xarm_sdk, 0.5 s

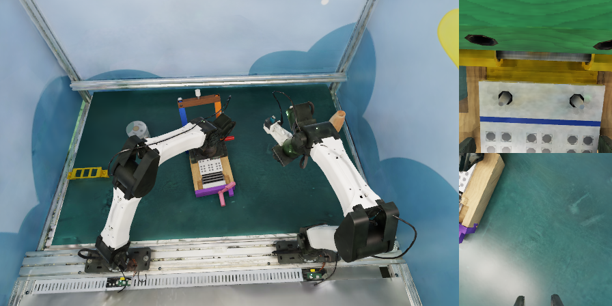R 271 -223 189, 35 24 -91, 57 -82 0, 18. L 361 16 52, 29 7 -96, 22 -98 -1, 90. Camera -196 -40 946, 54 -3 -84, -5 -100 0
right.set_servo_cartesian([270.7, -222.9, 189.4, -179.9, -25.0, 34.6])
right.set_gripper_position(171)
left.set_servo_cartesian([361.2, 16.1, 52.5, -179.5, -17.1, 12.5])
left.set_gripper_position(847)

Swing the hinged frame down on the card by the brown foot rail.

right.set_gripper_position(165)
left.set_servo_cartesian([354.5, 9.7, 132.9, -183.4, -18.7, 13.3])
left.set_gripper_position(850)
